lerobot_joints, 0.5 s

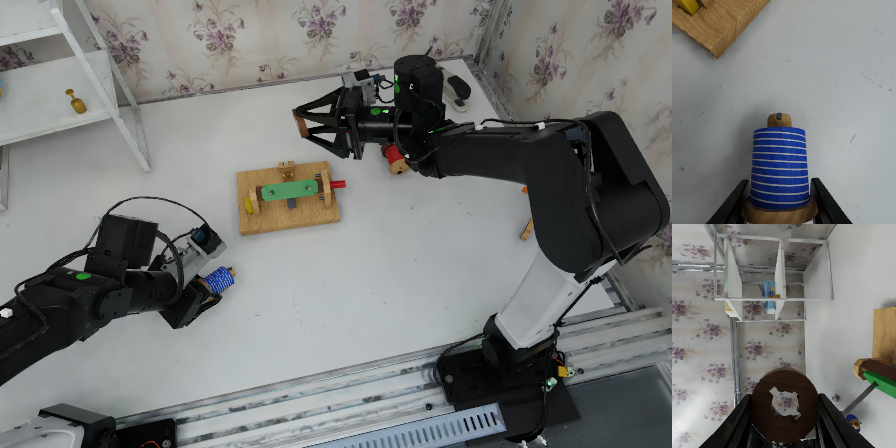R joints 13 96 53 29 -52 77, 394 -73 215, 40 91 -15, -3 -15 -99, 47. L joints -26 70 29 -20 18 24, 215 139 48, 29 -48 -83, -83 -56 4, 44. Camera -115 -8 712, 52 -12 -84, -21 -98 0
{"right_j1.pos": 13.4, "right_j2.pos": 95.9, "right_j3.pos": 52.7, "right_j4.pos": 29.0, "right_j5.pos": -52.4, "right_j6.pos": 77.2, "right_grip.pos": 50, "left_j1.pos": -26.2, "left_j2.pos": 69.6, "left_j3.pos": 29.0, "left_j4.pos": -20.3, "left_j5.pos": 17.6, "left_j6.pos": 23.7, "left_grip.pos": 47}

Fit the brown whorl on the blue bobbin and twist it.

{"right_j1.pos": 23.4, "right_j2.pos": 99.1, "right_j3.pos": 50.9, "right_j4.pos": 59.1, "right_j5.pos": -42.7, "right_j6.pos": 99.9, "right_grip.pos": 1, "left_j1.pos": -37.6, "left_j2.pos": 93.1, "left_j3.pos": 44.5, "left_j4.pos": -14.5, "left_j5.pos": 30.2, "left_j6.pos": 44.4, "left_grip.pos": 0}
